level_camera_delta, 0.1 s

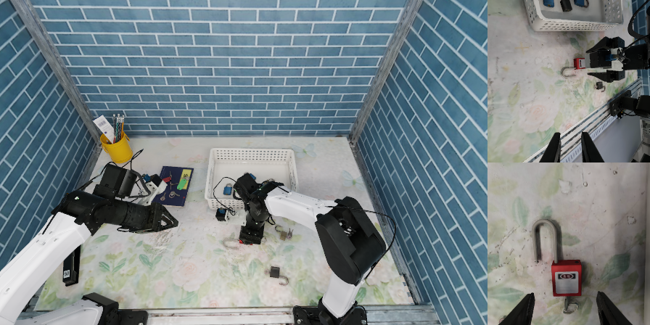R 22 811 384, -22 97 3, 17 1 98, 66. L -189 658 336, 62 75 21, 78 -60 -19, 21. Camera 868, 1 77 64, 100 -1 0

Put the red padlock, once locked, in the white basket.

R501515501500499500501 L500500500500500500499
